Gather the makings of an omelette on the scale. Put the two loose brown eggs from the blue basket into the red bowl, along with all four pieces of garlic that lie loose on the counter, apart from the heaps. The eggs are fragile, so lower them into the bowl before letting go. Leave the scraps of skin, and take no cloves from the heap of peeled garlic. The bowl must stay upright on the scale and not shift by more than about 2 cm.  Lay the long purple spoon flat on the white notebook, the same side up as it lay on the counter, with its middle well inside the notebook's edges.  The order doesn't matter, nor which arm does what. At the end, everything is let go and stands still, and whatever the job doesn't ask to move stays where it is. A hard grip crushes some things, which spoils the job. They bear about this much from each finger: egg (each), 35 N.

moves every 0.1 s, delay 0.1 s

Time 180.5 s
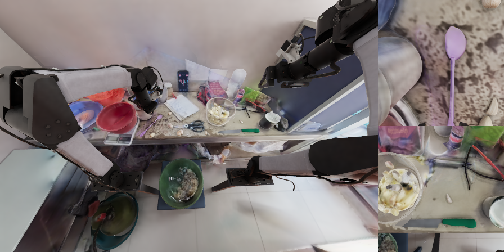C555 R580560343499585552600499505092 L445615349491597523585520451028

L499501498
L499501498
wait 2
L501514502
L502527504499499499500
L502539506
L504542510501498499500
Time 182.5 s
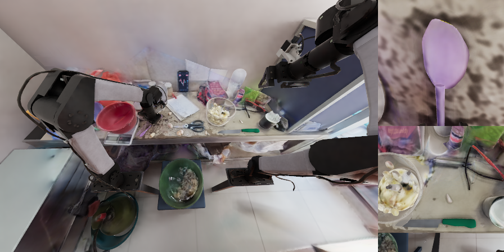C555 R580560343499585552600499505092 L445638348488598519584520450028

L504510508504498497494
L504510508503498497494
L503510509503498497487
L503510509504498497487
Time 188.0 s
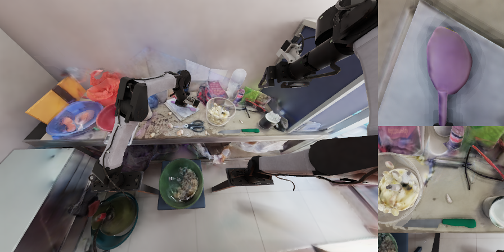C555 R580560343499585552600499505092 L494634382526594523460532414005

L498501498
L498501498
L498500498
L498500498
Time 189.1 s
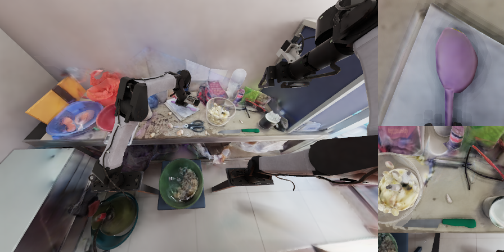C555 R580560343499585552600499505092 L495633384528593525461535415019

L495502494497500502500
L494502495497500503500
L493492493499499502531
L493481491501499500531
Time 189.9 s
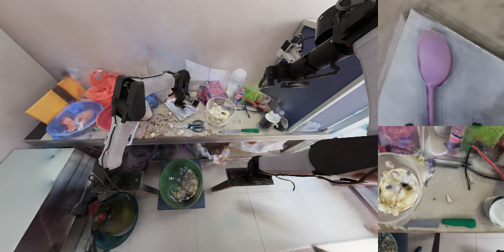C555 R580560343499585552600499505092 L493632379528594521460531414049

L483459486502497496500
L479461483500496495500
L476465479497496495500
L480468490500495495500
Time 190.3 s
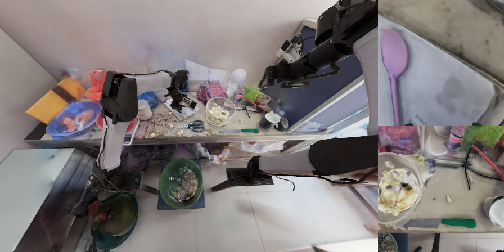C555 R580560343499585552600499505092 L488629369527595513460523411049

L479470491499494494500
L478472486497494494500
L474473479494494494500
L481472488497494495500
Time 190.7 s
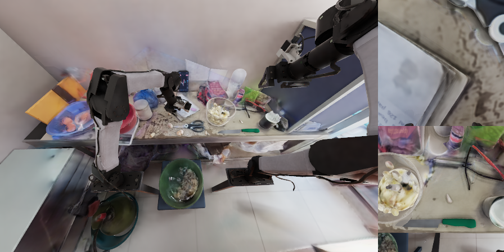C555 R580560343499585552600499505092 L479628359528596501464511407049

L481472487497494495505
L481475484497495495505
L478477480497495495500
L479476485498495495500
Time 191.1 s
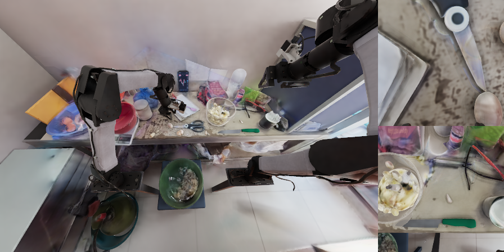C555 R580560343499585552600499505092 L474627352530595492468503405053

L488476496502496496500
L491477499504497496500
L491480498505498497500
L489480497506498497500
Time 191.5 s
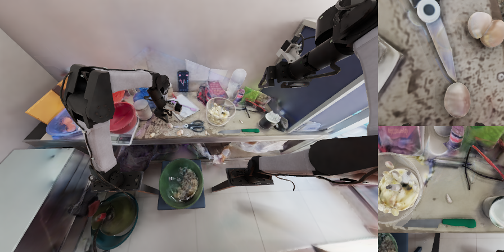C555 R580560343499585552600499505092 L470626346532594487471496404053

L490479501507499497500
L492479504508499497500
L493480505508500497500
L492482504507500497500
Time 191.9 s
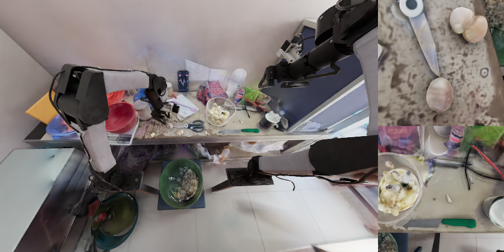C555 R580560343499585552600499505092 L467626342532594485472494404053

L493482505508500497500
L494481506508500497500
L496481508508500498500
L497481511509500498500
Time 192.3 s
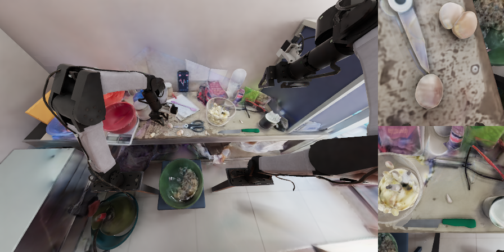C555 R580560343499585552600499505092 L465626341533593484473493404053

L498482511509500498500
L497482511509500498500
L497482511509500498500
L498482511509500498500
L498484510508500498500
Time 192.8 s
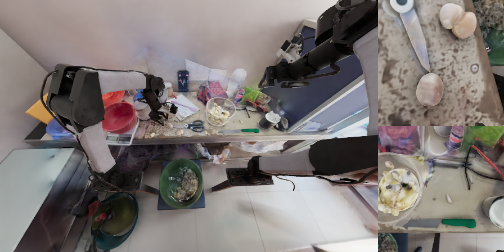C555 R580560343499585552600499505092 L465624341533593486473495404053

L499491508505500499500
L500498507503500500500
L500501506
L501501506
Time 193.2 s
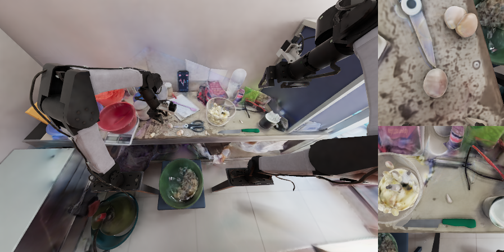C555 R580560343499585552600499505092 L465621342535593490473500404053

L501501506
L501501506
L500500505
L500501504
L500501503
L500502501
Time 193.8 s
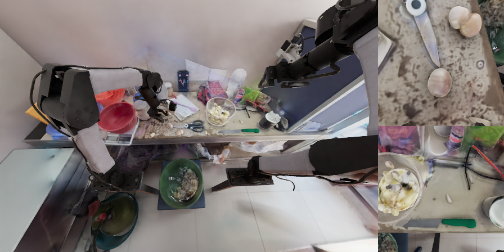C555 R580560343499585552600499505092 L465620343535593491473501404053

L500502501
L500503500
L500503499
L500503499
L500503499
L500502499
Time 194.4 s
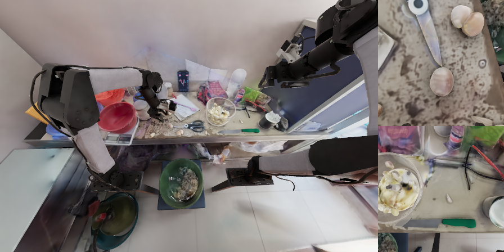C555 R580560343499585552600499505092 L465620344534594492473502404053

hold
hold
hold
L504514498
L508528498500498500500
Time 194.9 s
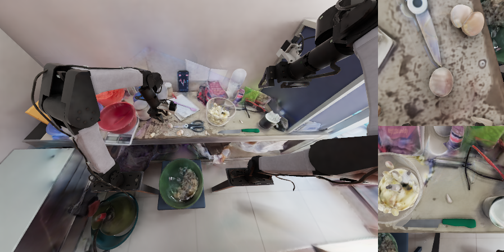C555 R580560343499585552600499505092 L465621344534594492473502404053

L511539495
L513544493
L514537495
L513529497
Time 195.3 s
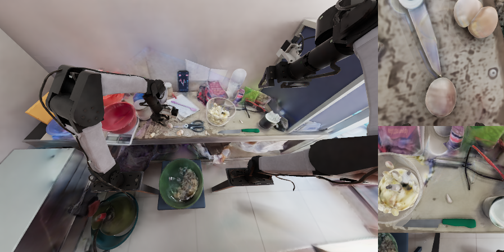C555 R580560343499585552600499505092 L467631343534594491473501404053

L509520498
L506516497
L504511495
L502509493
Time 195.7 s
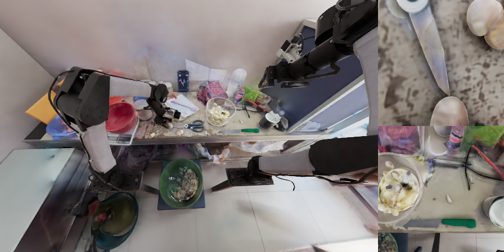C555 R580560343499585552600499505092 L469636344535593494474503404053

L501507492498499501494
L501507491498499501494
L501507491497499501487
L501505492498500501487
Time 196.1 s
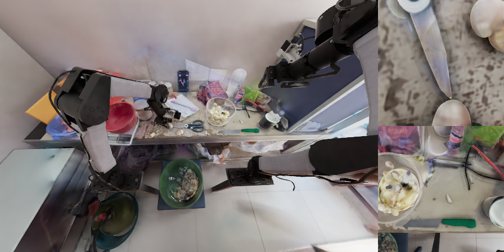C555 R580560343499585552600499505092 L470638343535593493474502403044

L500502497499500500487
L499501498499500500487
L499501498499500500487
L499501498499500500490
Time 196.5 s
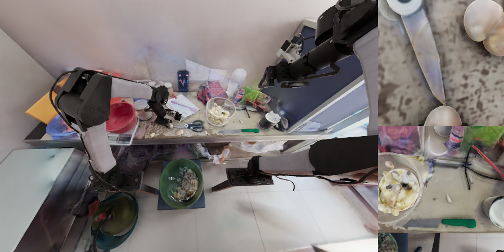C555 R580560343499585552600499505092 L470638343535593493474502403028

L499501498499500500494
L499500498499500500494
L497490499499499500494
L496479499499499500504
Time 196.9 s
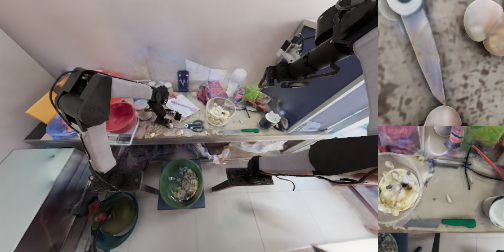C555 R580560343499585552600499505092 L470638343535593493474502403028

L489460498498497499500
L484441497497495498500
L476425499498492496500
L471416498499491494500
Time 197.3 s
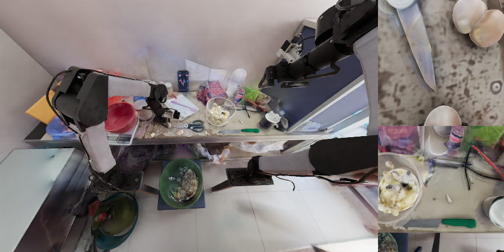C555 R580560343499585552600499505092 L467632342533594490477498403028

L465419490497491493500
L461425483495491493500
L455435479494492492500
L452440478495492491500
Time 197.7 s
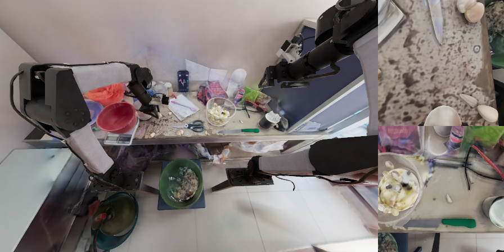C555 R580560343499585552600499505092 L455613343538592494491497400028

L453451479496494491500
L458460480497496492500
L464467482498497492500
L466474484500498492500
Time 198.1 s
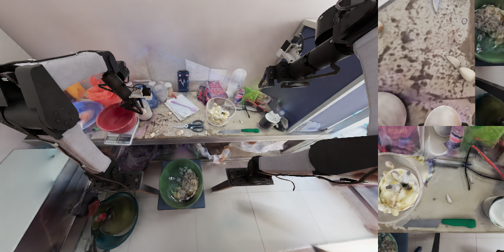C555 R580560343499585552600499505092 L437604340543590493504491400028

L465480486501497492500
L465484487501497492500
L466493488501498492500
L469501489500498492500
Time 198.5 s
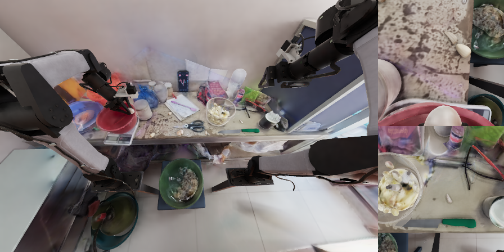C555 R580560343499585552600499505092 L423602338547588496511489401028

L477505491500499493500
L483517491498499492500
L487525493499499492500
L492520498500499494500
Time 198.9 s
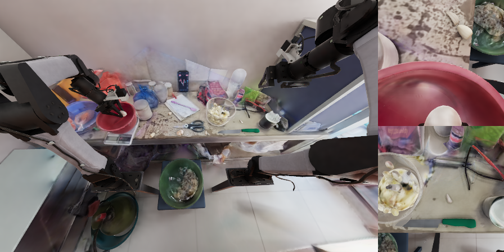C555 R580560343499585552600499505092 L414607335550586496516486402028

L496522503503499495500
L500522506505499496500
L501524505504498495500
L500520507504498496500
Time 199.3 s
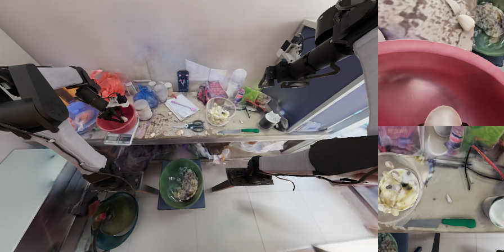C555 R580560343499585552600499505092 L413616333553585495517483403028

L500516508504498497500
L502512507504499497500
L503509505504499497500
L503507505503499497500
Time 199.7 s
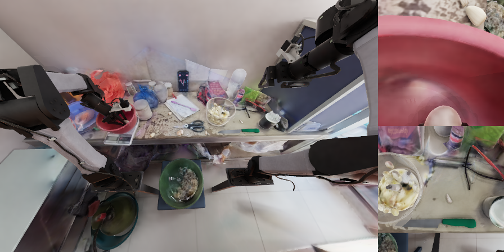C555 R580560343499585552600499505092 L412622334553585496518484403028

L504506504503499497500
L504505504502499497500
L505505503502499496500
L505505504502499496500
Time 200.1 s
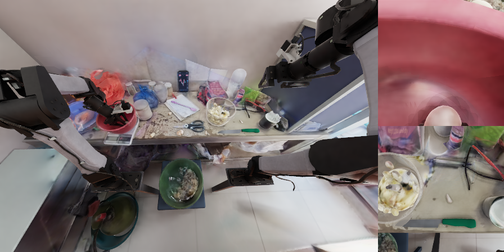C555 R580560343499585552600499505092 L412626334553585497518485403028

L504502503502499496500
L504499503501499497500
L504497503501499497500
L504496502501499497500
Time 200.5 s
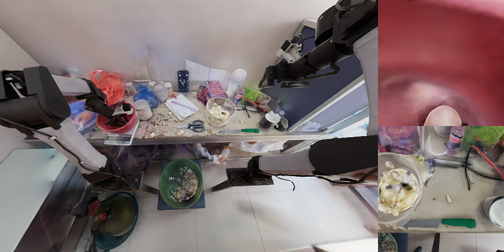C555 R580560343499585552600499505092 L412628334553585498518486403028

L503496502501499496500
L504496502501499496500
L504496501501499497500
L503496501
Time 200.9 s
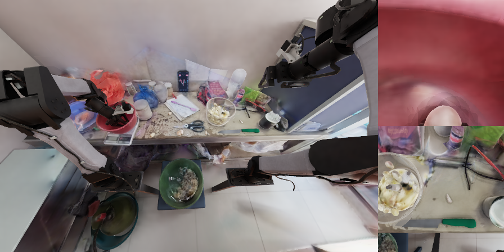C555 R580560343499585552600499505092 L413627335554584498518486403028

L502497500
L501497500
L500498499
L500498499
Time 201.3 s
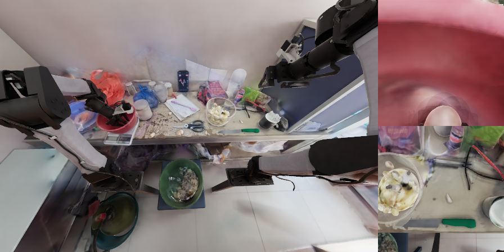C555 R580560343499585552600499505092 L413627335556583499519487403028

L500498499
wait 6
L500498499499500500514
L500497499499500500512
L497483500500498501508
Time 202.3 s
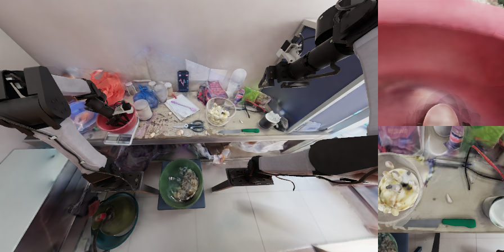C555 R580560343499585552600499505092 L414627335556583499519486403036

L495468502501496502500
L496449504503491504500
L497435503503485506500
L505433497502481506500
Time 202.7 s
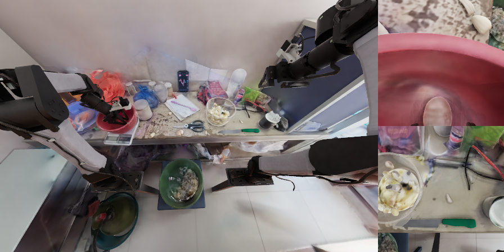C555 R580560343499585552600499505092 L413618336554584502522488403040

L511436493500479506500
L519452489498479506500
L524464488497480506500
L529480485497480506500
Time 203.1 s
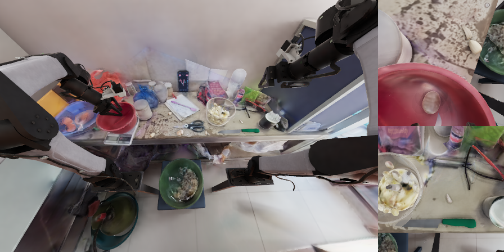C555 R580560343499585552600499505092 L418598334548586515540494408040

L530492483497478507500
L519502489497482506500
L516509496500481508500
L517516500502480509500
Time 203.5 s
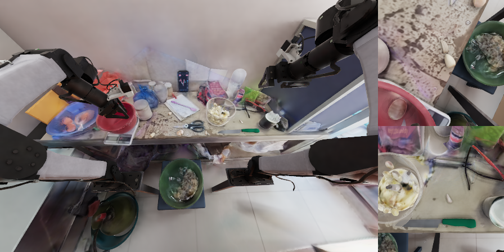C555 R580560343499585552600499505092 L430593325542589517554490416040

L517518500504481509500
L516520504506480509500
L513524509508478509500
L510525512508480509500
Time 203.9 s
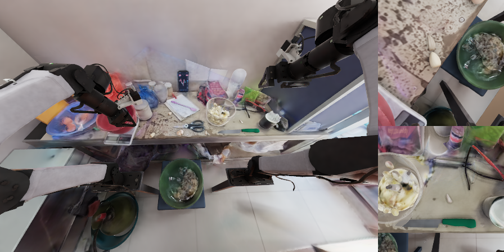C555 R580560343499585552600499505092 L438600318535592516563490423040

L507527516509481508500
L503525522511481507500
L503526523511483506500
L503520524511485505500
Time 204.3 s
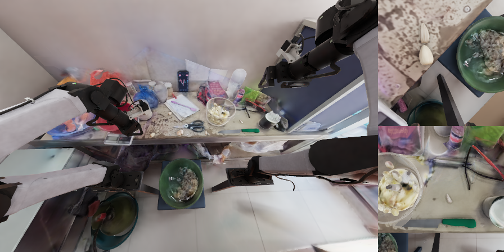C555 R580560343499585552600499505092 L443612313525595517574493433040

L502514527512488503500
L501510528513491502500
L501509527512493502500
L502508525512495501500
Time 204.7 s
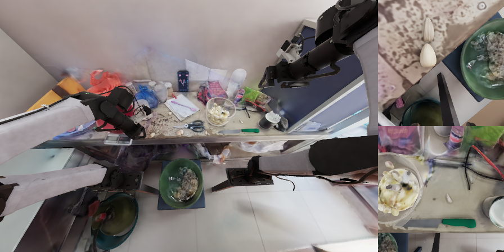C555 R580560343499585552600499505092 L443617314521596519578495438040

L502507525511496501500
L501507524511496501500
L502507524510496502500
L502507523510497502500
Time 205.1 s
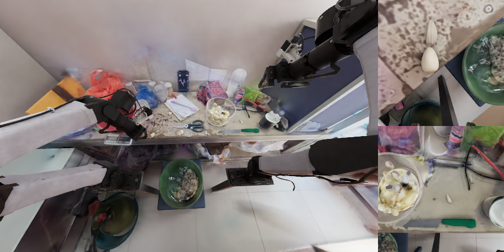C555 R580560343499585552600499505092 L444619315521596521580496440040

L501505522509497502500
L500503521509497502500
L500501521509497502500
L500501520509498502500
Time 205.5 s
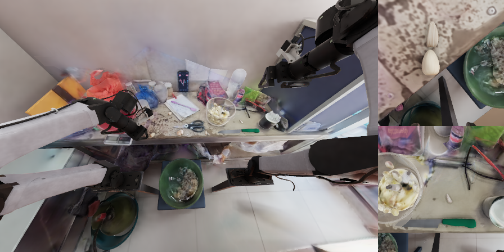C555 R580560343499585552600499505092 L444621316520595522580497440040

L500501520509498502500
L500501519508498502500
L501500518508498501500
L501499516507499500500
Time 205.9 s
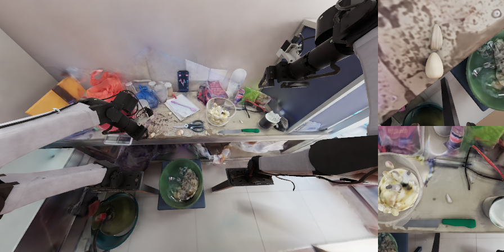C555 R580560343499585552600499505092 L444621317519595524581499441040

L502498512506499499500
L502498508504500499500
L501499505
L501499502
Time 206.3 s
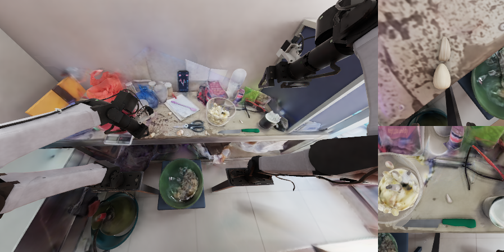C555 R580560343499585552600499505092 L444621320519594530581502442040

hold
hold
hold
L503514503499499500500
L506527508499497500500
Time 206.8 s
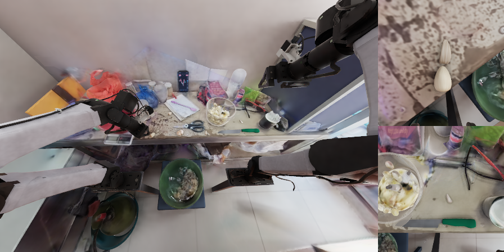C555 R580560343499585552600499505092 L444621321519594530581502442040

L508536510499497500500
L510534514501497500500
L510525517504497499500
L509519518505498498500
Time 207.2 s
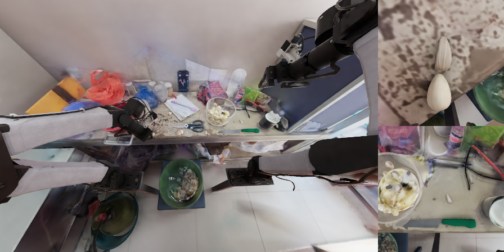C555 R580560343499585552600499505092 L446633321517595525582501443040

L507512515505498498500
L505507512504499498500
L504503508504499499500
L503501505
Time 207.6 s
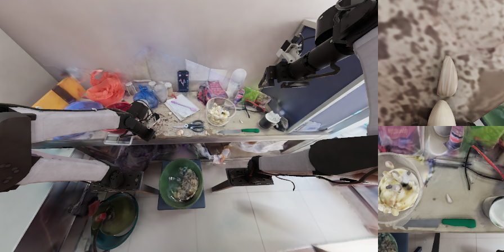C555 R580560343499585552600499505092 L448638325517594528583501444040

L501501502501500500494
L501501500500500500494
L500501500500500500487
L500501500500500500487
